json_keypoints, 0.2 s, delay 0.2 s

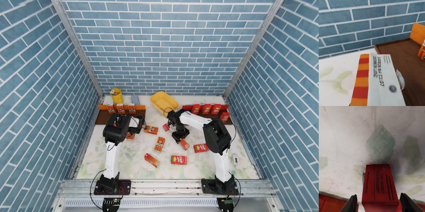R 283 -108 40, -17 -14 -98, 61 -79 1, 59. L 376 366 53, 24 95 -21, 97 -26 -6, 29. Camera -116 51 890, 64 -1 -77, 0 -100 1
{"right": {"points": [303.2, -91.1, 157.1, 259.1, -76.4, 39.7, 307.0, -138.7, 40.2]}, "left": {"points": [347.3, 252.6, 78.4, 399.4, 360.2, 51.9, 352.4, 372.7, 54.8]}}

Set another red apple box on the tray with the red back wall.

{"right": {"points": [301.7, -92.4, 150.5, 258.5, -77.2, 33.0, 305.9, -138.9, 33.3]}, "left": {"points": [347.3, 252.0, 73.4, 397.7, 359.8, 46.4, 354.9, 371.2, 48.3]}}
